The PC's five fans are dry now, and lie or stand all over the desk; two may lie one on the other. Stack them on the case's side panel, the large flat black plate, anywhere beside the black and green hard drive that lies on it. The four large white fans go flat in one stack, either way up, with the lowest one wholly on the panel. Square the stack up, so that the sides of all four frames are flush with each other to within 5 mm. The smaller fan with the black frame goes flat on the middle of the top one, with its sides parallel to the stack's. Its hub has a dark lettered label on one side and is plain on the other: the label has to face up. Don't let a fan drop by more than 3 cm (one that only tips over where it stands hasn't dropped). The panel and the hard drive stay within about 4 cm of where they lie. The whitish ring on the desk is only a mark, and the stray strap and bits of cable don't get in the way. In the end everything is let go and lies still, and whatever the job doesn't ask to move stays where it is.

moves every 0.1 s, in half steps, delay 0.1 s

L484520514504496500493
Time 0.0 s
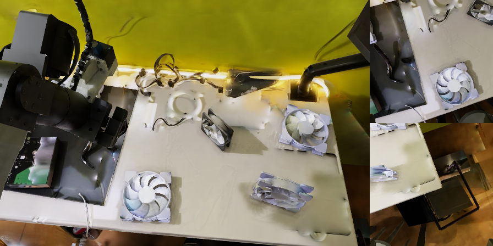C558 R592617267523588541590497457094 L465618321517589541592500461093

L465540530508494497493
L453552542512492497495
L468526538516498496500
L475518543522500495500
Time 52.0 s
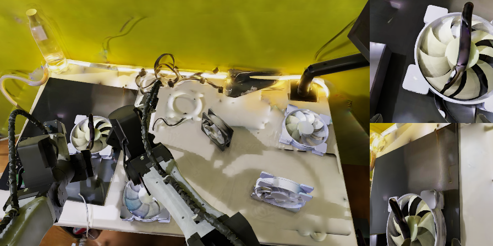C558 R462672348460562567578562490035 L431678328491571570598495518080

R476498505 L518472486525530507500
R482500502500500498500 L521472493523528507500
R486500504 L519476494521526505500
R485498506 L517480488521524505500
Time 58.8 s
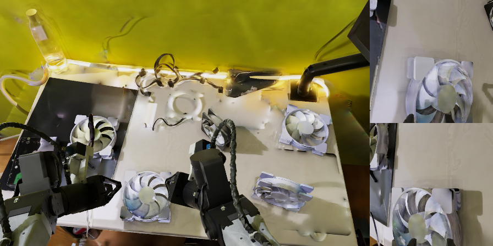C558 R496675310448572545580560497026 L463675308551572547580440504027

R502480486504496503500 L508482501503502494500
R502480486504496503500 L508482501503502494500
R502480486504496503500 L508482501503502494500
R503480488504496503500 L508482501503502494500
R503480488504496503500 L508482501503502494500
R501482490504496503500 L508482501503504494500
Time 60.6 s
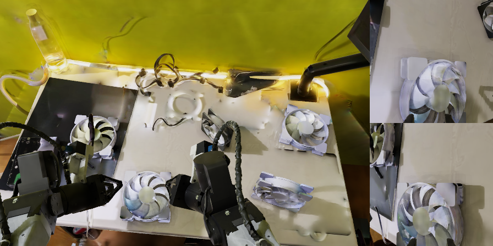C558 R496673308446571545579561499026 L464673308554570547578438504027

hold
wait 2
R496502500502502500506 L502502502500504500505
R490504499502504500506 L506506503500506500505
R488506499502506500510 L508510503500508502509
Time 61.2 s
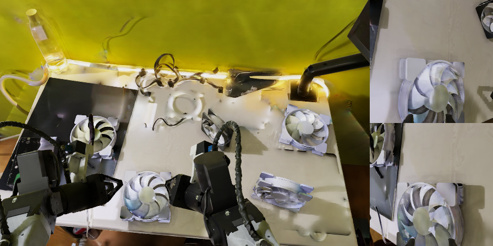C558 R496673308445571545579562499030 L465673308554570547578437503029

R486506502500510500506 L511510505500508502507
R488522503500508500500 L507526505502506502500
R495538505500508500500 L503540506
R501550506500508498500 L500550504
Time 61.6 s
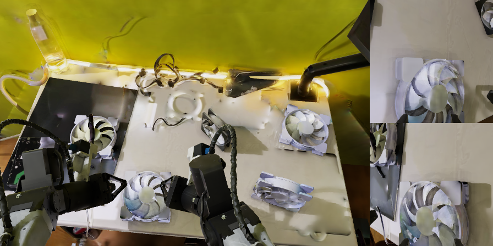C558 R494674307445569546578563499038 L466674308556570545578437502037

R501554506498506498500 L500550498
R499554506498506496500 L500540502
R499542506 L500528502504502503500
R499536506 L500526500
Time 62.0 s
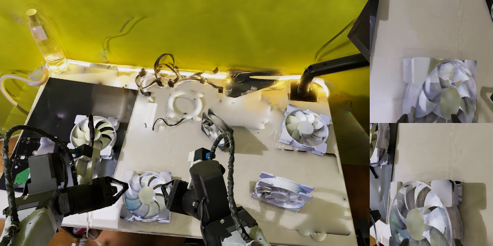C558 R494679307445569547578563498038 L466680308556570544578437502037

R499536504 L502528498
R498542502496504499500 L501532496
R498546500494504497500 L501534494
R498546500494504497500 L500532496
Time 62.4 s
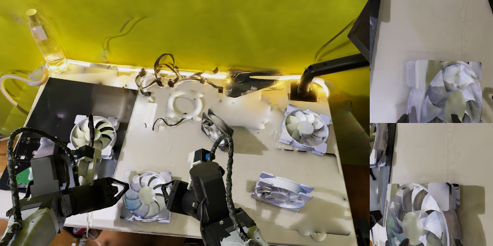C558 R494680308445568548578563499038 L466682309556570545578437501037

R498538500496504497500 L499526494
R500532500496504497500 L499520494
R500530498496504497500 L501516494
R500528498496504497500 L501516492
